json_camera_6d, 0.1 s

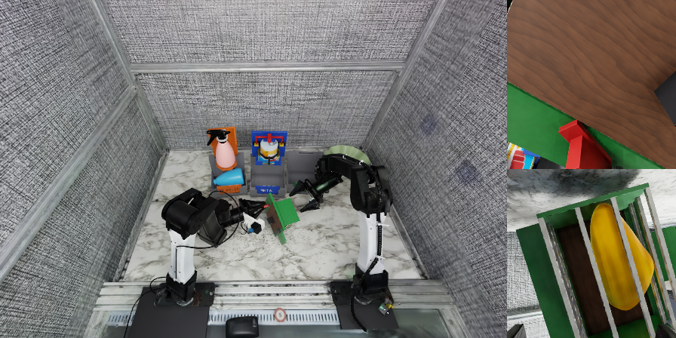R 180 135 862, -83 56 5, 41 67 -61, 79. L 37 149 863, 91 -29 30, 10 85 51, 18. Camera 856, -2 -66 -75
{"right": {"position": [0.180, 0.135, 0.862], "rotation": [0.379, 0.486, 0.788, 0.414, 0.672, -0.614], "gripper": 0.079}, "left": {"position": [0.037, 0.149, 0.863], "rotation": [0.410, 0.432, -0.803, 0.103, 0.853, 0.511], "gripper": 0.018}}

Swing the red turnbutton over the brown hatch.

{"right": {"position": [0.180, 0.135, 0.861], "rotation": [0.379, 0.487, 0.787, 0.413, 0.672, -0.615], "gripper": 0.080}, "left": {"position": [0.035, 0.171, 0.879], "rotation": [0.399, 0.249, -0.883, 0.119, 0.940, 0.319], "gripper": 0.013}}
